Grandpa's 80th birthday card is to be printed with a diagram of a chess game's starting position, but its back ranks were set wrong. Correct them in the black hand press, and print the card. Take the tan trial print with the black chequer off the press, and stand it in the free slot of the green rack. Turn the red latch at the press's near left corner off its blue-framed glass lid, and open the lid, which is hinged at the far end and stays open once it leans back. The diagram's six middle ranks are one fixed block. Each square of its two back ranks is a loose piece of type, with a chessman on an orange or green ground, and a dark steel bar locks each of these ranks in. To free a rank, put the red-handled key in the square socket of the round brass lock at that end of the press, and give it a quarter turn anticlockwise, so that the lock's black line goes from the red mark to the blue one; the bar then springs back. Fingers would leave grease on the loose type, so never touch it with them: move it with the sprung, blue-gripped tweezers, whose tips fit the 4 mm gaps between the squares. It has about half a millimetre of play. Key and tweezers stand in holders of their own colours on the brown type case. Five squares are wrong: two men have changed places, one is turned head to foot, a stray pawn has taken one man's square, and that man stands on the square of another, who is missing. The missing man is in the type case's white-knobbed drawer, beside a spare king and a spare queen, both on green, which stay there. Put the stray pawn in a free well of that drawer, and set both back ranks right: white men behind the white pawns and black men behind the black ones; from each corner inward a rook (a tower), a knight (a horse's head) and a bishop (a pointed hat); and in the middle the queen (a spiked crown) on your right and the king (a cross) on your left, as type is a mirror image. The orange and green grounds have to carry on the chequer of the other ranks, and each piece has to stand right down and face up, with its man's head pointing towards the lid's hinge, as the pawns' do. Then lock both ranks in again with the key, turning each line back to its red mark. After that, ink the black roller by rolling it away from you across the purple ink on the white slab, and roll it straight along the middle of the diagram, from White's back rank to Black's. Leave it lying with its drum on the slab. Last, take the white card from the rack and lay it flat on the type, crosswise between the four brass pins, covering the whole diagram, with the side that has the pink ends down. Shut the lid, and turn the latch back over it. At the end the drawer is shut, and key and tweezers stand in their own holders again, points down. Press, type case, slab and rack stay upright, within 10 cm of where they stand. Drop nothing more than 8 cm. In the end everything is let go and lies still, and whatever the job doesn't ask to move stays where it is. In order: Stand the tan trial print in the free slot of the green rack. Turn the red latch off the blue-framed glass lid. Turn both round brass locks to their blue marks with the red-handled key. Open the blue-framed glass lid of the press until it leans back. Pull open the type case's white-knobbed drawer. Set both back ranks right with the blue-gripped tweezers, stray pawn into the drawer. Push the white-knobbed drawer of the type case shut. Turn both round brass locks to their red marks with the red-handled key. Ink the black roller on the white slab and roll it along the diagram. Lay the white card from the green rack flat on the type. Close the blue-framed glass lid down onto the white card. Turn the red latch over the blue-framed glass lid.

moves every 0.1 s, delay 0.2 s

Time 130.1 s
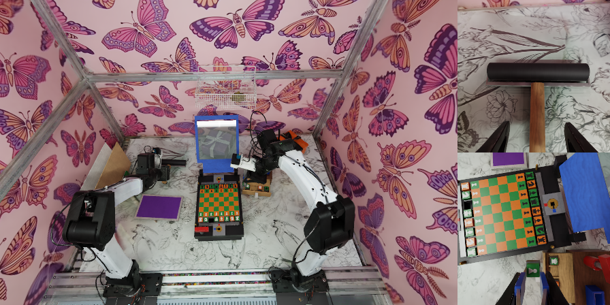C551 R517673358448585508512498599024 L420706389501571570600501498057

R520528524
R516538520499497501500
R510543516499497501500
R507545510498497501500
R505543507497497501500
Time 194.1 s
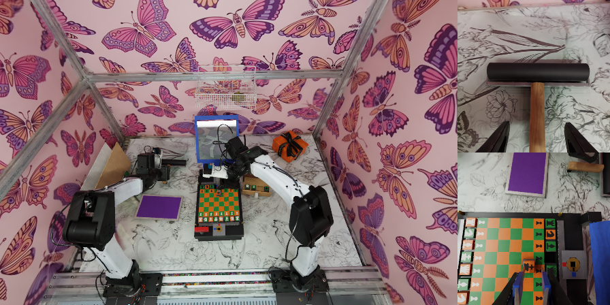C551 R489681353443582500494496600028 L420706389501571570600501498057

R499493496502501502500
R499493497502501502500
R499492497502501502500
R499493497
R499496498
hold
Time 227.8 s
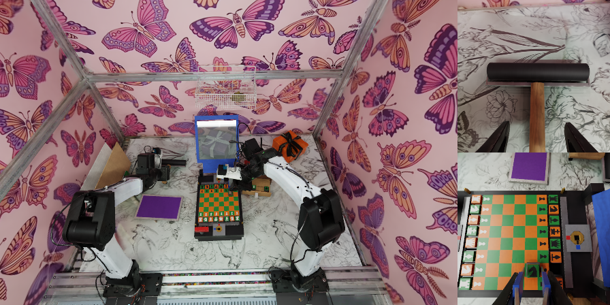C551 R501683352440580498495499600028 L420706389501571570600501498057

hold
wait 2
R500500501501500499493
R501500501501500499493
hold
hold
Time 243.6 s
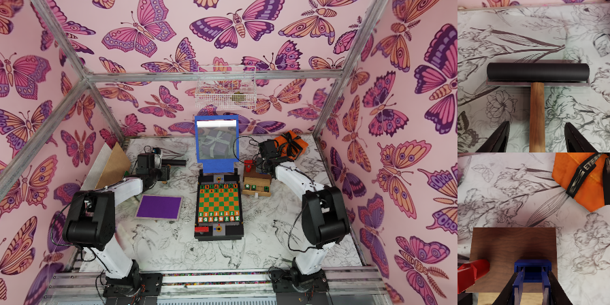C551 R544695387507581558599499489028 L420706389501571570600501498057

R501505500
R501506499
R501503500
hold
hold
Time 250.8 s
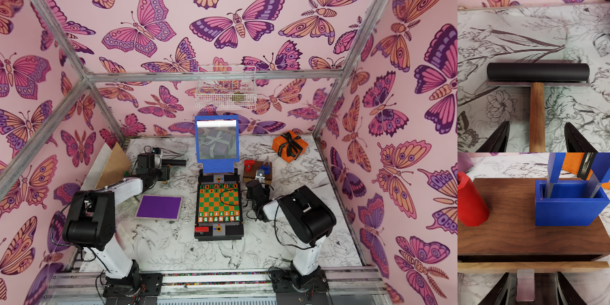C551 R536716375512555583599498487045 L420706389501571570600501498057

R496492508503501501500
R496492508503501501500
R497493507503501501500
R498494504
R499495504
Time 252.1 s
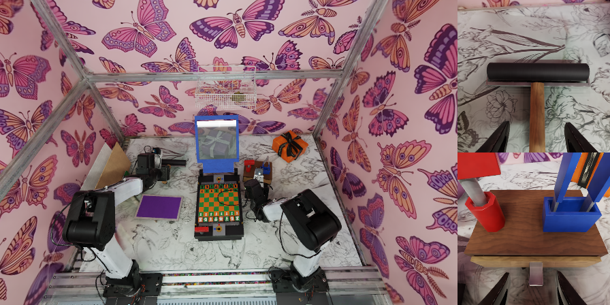C551 R534712374511553584599499488045 L420706389501571570600501498057

R492468493472492501508
R492471495470490501509
R496479489467489499505
R496488483466487498506
R494494483466486497500
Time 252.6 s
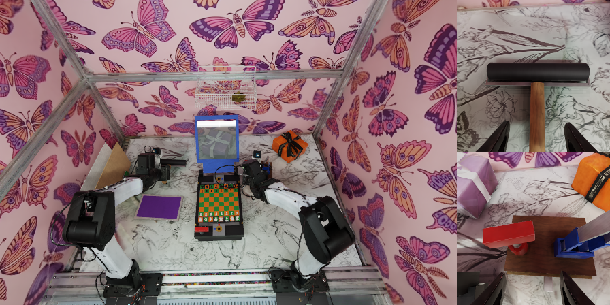C551 R529695379505565576600500493055 L420706389501571570600501498057

R495501486472487496500
R496503489478488497500
R499510485483491497500
R501513483487494497500
R503516482489496498500
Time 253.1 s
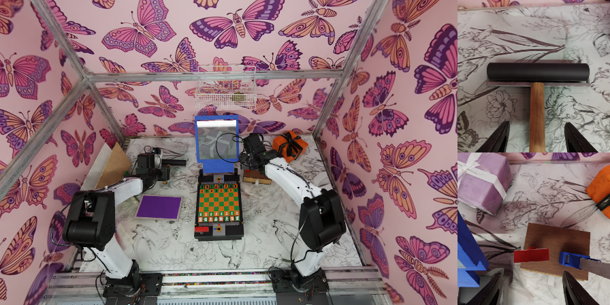C551 R525681384496580559600501506060 L420706389501571570600501498057

R502514484490497498500
R502513487492497499500
R502511488493498499500
R502509490494498499500
R502507493496499499500
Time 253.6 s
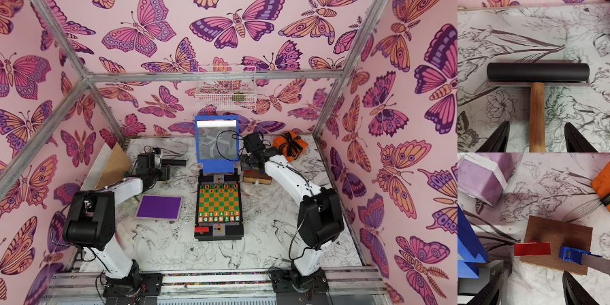C551 R525682382495584554600500509060 L420706389501571570600501498057

R502505495
R501504498
R501503499
R501503499
R501503499
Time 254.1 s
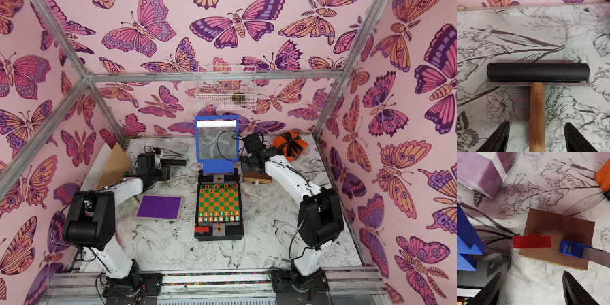C551 R526684380495586551599500511060 L420706389501571570600501498057

R500502499
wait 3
R498504509501501501500
R496508516502501501500
R496508516
R496506518503500501500
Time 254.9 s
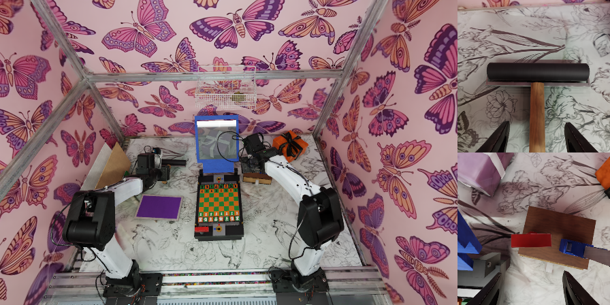C551 R526686380495587549599499511060 L420706389501571570600501498057

R496500519504500502500
R496499520505500502500
R496497517504500502500
R495494516504500502500
R495493516504500502500
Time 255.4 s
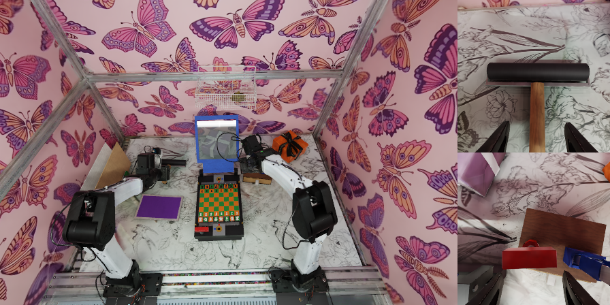C551 R526692384497588548599498510060 L420706389501571570600501498057

R496493517504500502500
R497495516504500502500
R497495516503500502500
R496494516504500502500
R495492514504499502500
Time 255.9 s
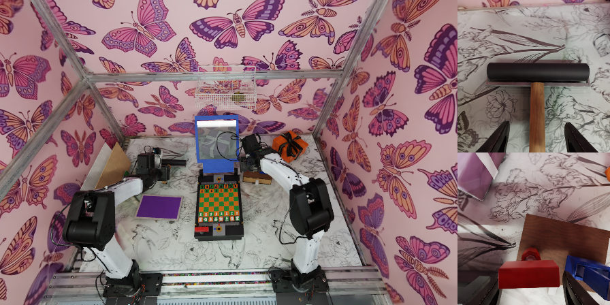C551 R525694387497588548600498509060 L420706389501571570600501498057

R496492511504499502500
R496490509503499502500
R496491509503500502500
R497491509503500501500
R497492508503500501500
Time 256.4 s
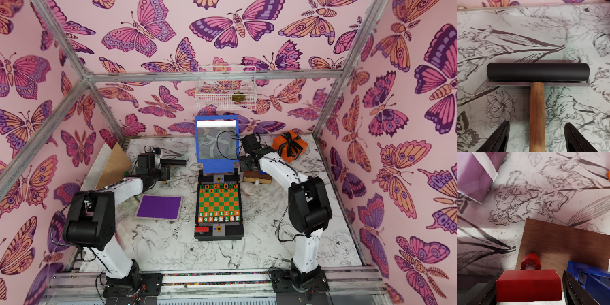C551 R525695388496587549600499510060 L420706389501571570600501498057

R497493506
R498495504
R498497503
R498498502
R498499501
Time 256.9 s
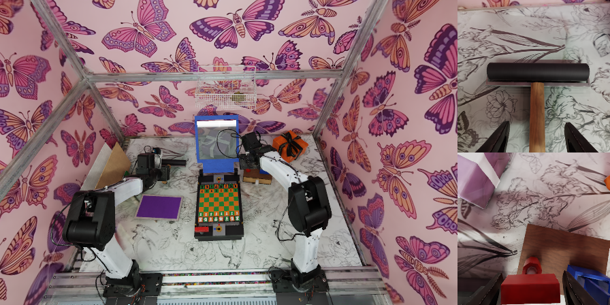C551 R525693390496586550600499510060 L420706389501571570600501498057

R499499501
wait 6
R499499501500500500476
R499499500500500500476
R500501499499500500487
R501502498499500500489
R501502498499500500490
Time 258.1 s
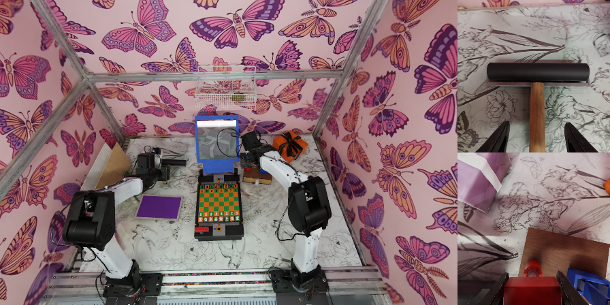C551 R524692391495585552600500509047 L420706389501571570600501498057

R501502497499500500490
R501502497
R501502498
R501502498
R501502498
R501502498
R501501498
R501501498
R501501498
R501501498
R500501498
R501501498
R501501498
R501501498
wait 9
R501496498500500500490
R501491498501500500490
R501484497503500501490
R501477497505500502490
R502472495505500502490
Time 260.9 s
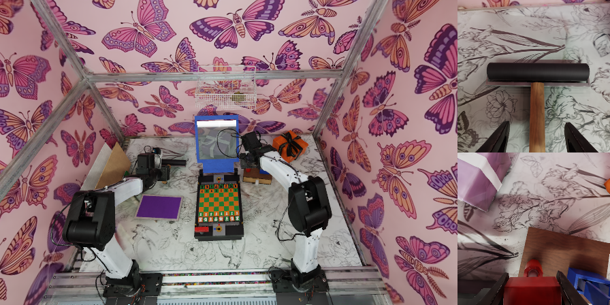C551 R524692391495586552600500510047 L420706389501571570600501498057

R503468493505500502490
R503461488503500501490
R502456483
R499463471
R494470461502500500490
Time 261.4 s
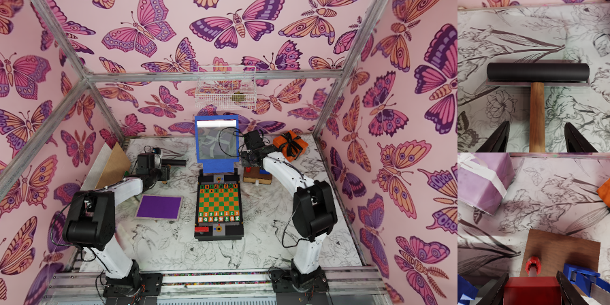C551 R525685389493583555599502510047 L420706389501571570600501498057

R490476461505500501490
R488483462504496501490
R486485466504492502490
R487485473504491502490
R483485475504486502490
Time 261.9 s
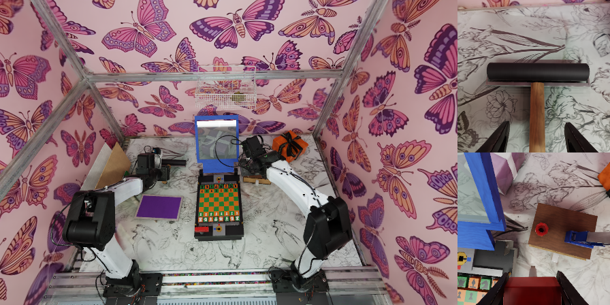C551 R522679372491585553599501515047 L420706389501571570600501498057

R480485478504481502490
R478487477504476501490
R477487476504474501490
R476486475504473501490
R476486475504472501490
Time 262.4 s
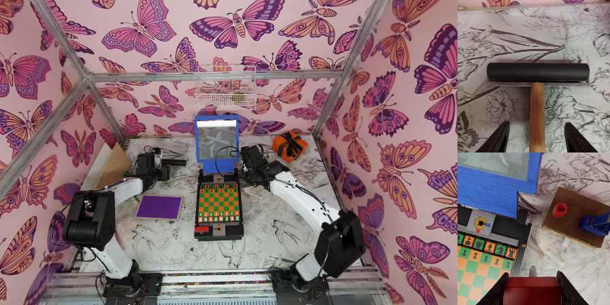C551 R518679360482585549594501533047 L420706389501571570600501498057

R476487474503472501490
R477488473503472501490
R477489472503472502490
R477489471503472502490
R477488471503472502490
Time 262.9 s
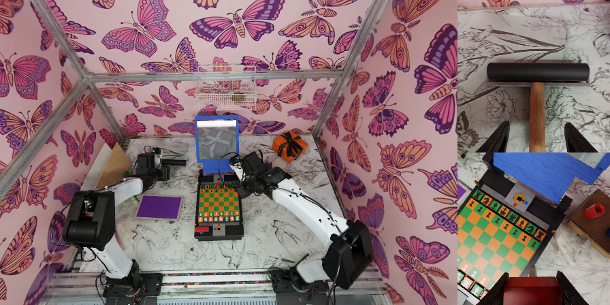C551 R511678350468586540579501561047 L420706389501571570600501498057

R477488471503472502490
R477489471502472502490
R478489471502472501490
R478489470502472502490
R477487471502472502490
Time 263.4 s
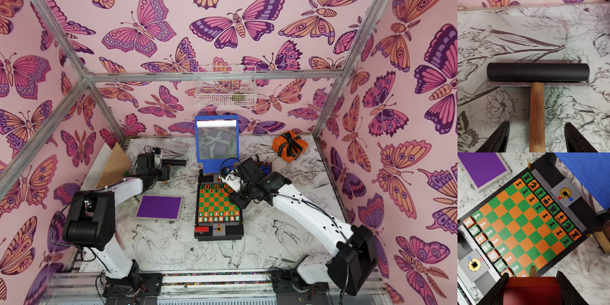C551 R506677339458586529558501582047 L420706389501571570600501498057

R476486471503472503490
R474485471503472504490
R473487471504473504490
R473488473503476505490
R476490477503480504490
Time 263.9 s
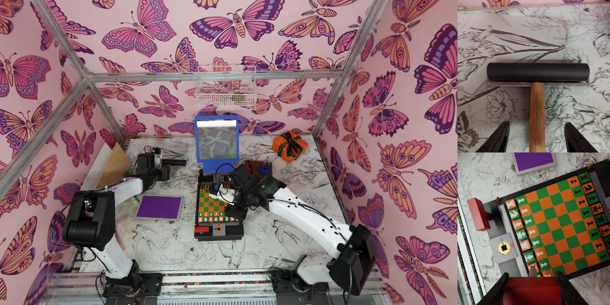C551 R500678327454588512528501596047 L420706389501571570600501498057

R478491482503483504490
R480492486502486504490
R482492489502488504490
R484492494501491504490
R486494498502494504490
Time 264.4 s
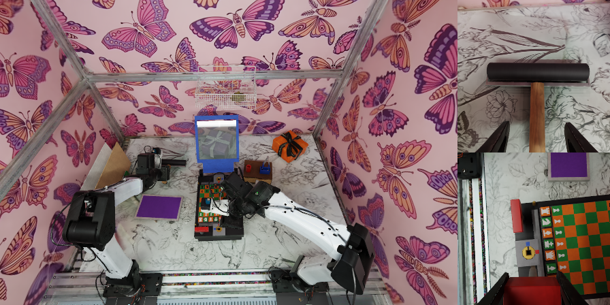C551 R494678317452588503505500600047 L420706389501571570600501498057

R487496501502496504490
R488496502502497505490
R489499502501498504490
R491502501501498504490
R491502501500498503490
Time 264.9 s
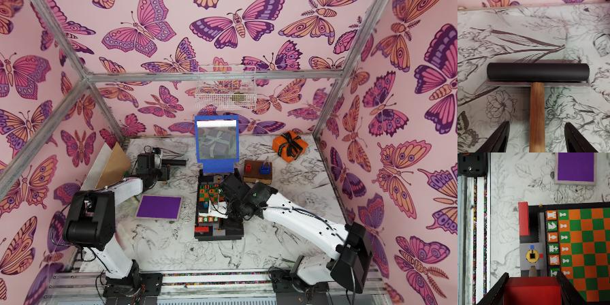C551 R492679315452587500499499600047 L420706389501571570600501498057

R491499501501498504490
R489495502501498504490
R490495502501498504490
R490494502501498504490
R490494502501498504490
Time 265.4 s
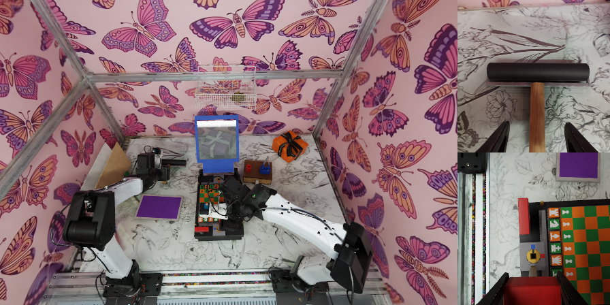C551 R492681315452588500499500600047 L420706389501571570600501498057

R490494502501498504490
R490495502501498504490
R492495501501498503490
R494495501
R496495501
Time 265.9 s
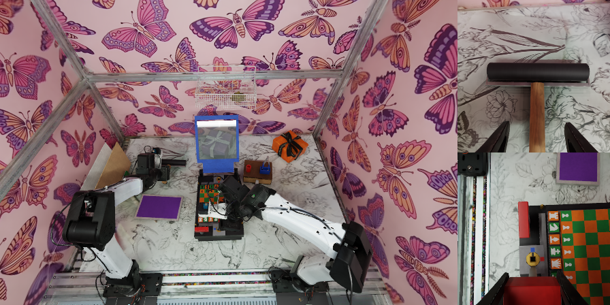C551 R491681315451587499498500600047 L420706389501571570600501498057

R498495501
R499497501
hold
hold
hold
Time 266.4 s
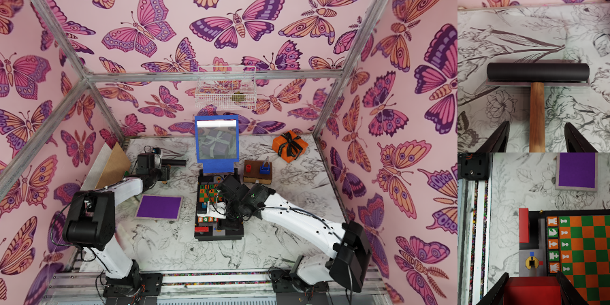C551 R490680315449586500497499600047 L420706389501571570600501498057

R500502499
R499504499499500499490
R498506498498499498490
R497508499498499497490
R498505499
R500503499
R502501499
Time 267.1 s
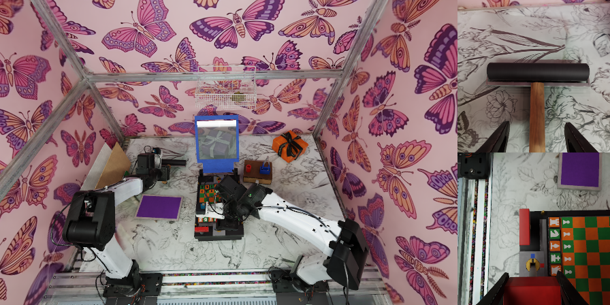C551 R489682315450587498496500600047 L420706389501571570600501498057

R502501499
R502501499
R502501499
R502500499
R502501499
R502501499
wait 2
R502501500
R502502501
R501503501500501499490
R501505501
R501506502499501499490
R500508502
R500509502
R500511502
R500512502
R501514501499501498490
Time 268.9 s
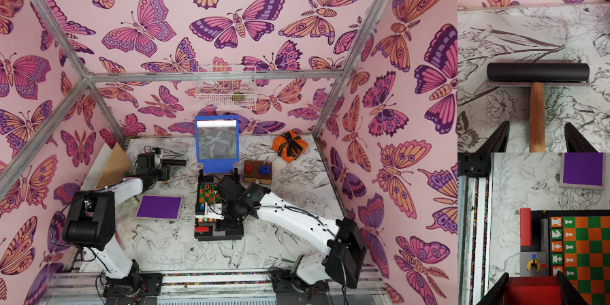C551 R489682315451587497495501600047 L420706389501571570600501498057

R501513501
R501511501
R501509502
R501509502
R501507501
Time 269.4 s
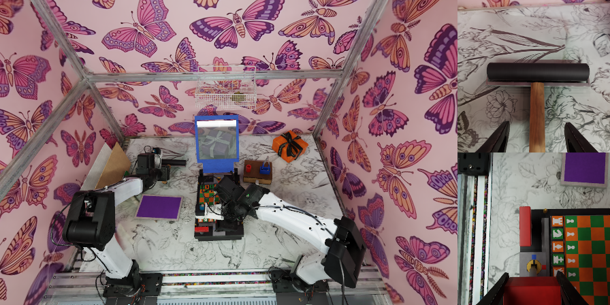C551 R489684315452588497495501600047 L420706389501571570600501498057

R501506501
R501502501
hold
hold
hold
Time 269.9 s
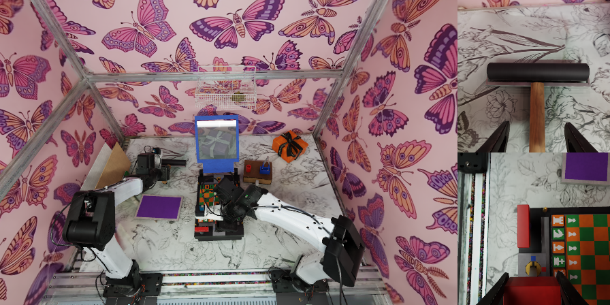C551 R489686315452588497496502600047 L420706389501571570600501498057

R500501503501505500490
R500502505502509500490
R500503506502516500490
R501502507503522500490
R502502506503526500490
R503502507502528500490
R504502507501530500490
